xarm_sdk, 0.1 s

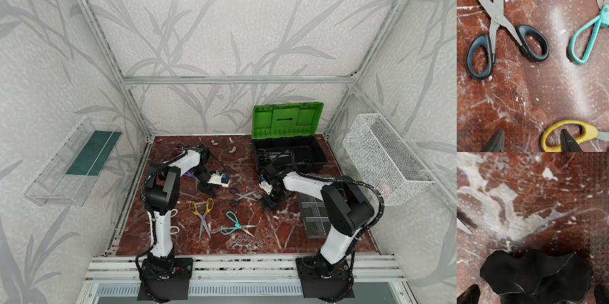R 265 -147 19, 3 2 -100, 51 -86 0, 92. L 313 125 58, -26 -44 -86, -95 28 14, 44. Camera -111 52 879, 63 1 -77, 0 -100 -1
right.set_servo_cartesian([265.1, -147.4, 18.9, 179.9, -2.0, 30.5])
right.set_gripper_position(842)
left.set_servo_cartesian([312.5, 124.9, 58.2, 170.5, -29.3, -101.6])
left.set_gripper_position(407)

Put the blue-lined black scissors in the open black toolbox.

right.set_servo_cartesian([277.8, -109.3, 73.2, 183.2, -18.4, 43.5])
right.set_gripper_position(791)
left.set_servo_cartesian([299.8, 203.1, 69.5, 176.5, -12.7, -84.8])
left.set_gripper_position(464)
